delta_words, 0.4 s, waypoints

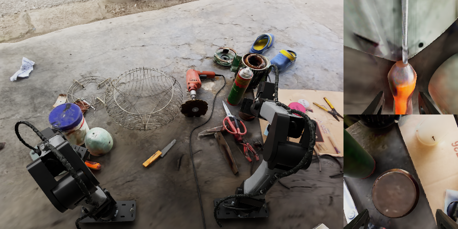R 400 776 568, 23 81 54, 92 0 -39, 86. L -347 834 324, 9 98 18, 29 -20 94, 45. Camera 861, 2 82 57, 100 -2 0

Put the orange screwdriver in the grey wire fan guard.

R right 2 down 16 away 28 tipaway 2 cw 1 close 1 L left 2 down 11 away 4 tipleft 1 close 1
